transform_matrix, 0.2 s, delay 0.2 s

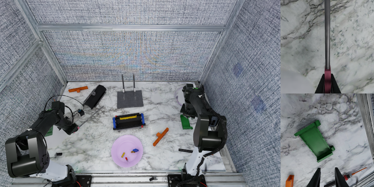R 338 -376 106, 0 -27 -96, -49 -84 23, 26. L 279 345 65, 19 -15 -97, -61 -79 0, 9. Camera -126 -51 887, 65 -1 -76, -1 -100 1
right matrix: 0.874 -0.486 0.001 0.338 -0.468 -0.842 -0.268 -0.376 0.131 0.234 -0.963 0.106; gripper: 0.026
left matrix: 0.768 -0.613 0.185 0.279 -0.596 -0.790 -0.146 0.345 0.236 0.001 -0.972 0.065; gripper: 0.009

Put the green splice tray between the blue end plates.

right matrix: 0.977 0.215 -0.014 0.356 0.208 -0.959 -0.193 -0.374 -0.055 0.185 -0.981 0.106; gripper: 0.025
left matrix: 0.768 -0.613 0.186 0.279 -0.596 -0.790 -0.147 0.345 0.236 0.002 -0.972 0.065; gripper: 0.000
